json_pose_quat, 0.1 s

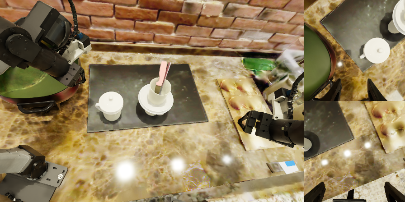R 281 -348 306, 47 2 -88, 1 -100 -2, 93. L 274 239 277, 42 -13 -90, -28 -96 1, 43. Camera 2 -4 710, 53 -2 -85, 25 -95 18
{"right": {"position": [0.281, -0.348, 0.306], "rotation": [0.009, -0.971, -0.001, -0.240], "gripper": 0.093}, "left": {"position": [0.274, 0.239, 0.277], "rotation": [0.035, 0.964, -0.138, 0.224], "gripper": 0.043}}

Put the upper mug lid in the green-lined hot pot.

{"left": {"position": [0.270, 0.207, 0.267], "rotation": [0.038, 0.960, -0.168, 0.219], "gripper": 0.042}}
